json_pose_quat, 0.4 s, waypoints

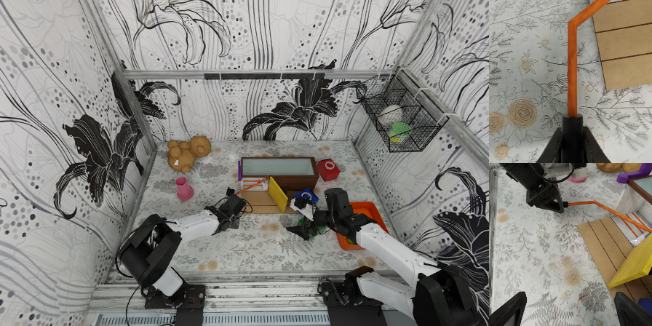R 224 -115 140, 29 78 -56, 93 -35 0, 88. L 279 130 45, 50 -5 -87, -16 -99 -4, 17. Camera -146 69 908, 64 -1 -77, -2 -100 0
{"right": {"position": [0.224, -0.115, 0.140], "rotation": [0.267, -0.726, -0.501, -0.387], "gripper": 0.088}, "left": {"position": [0.279, 0.130, 0.045], "rotation": [0.003, 0.962, -0.085, 0.260], "gripper": 0.017}}

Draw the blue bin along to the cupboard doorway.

{"right": {"position": [0.224, -0.114, 0.140], "rotation": [0.268, -0.726, -0.502, -0.387], "gripper": 0.089}, "left": {"position": [0.260, 0.125, 0.038], "rotation": [-0.022, 0.968, -0.032, 0.250], "gripper": 0.000}}
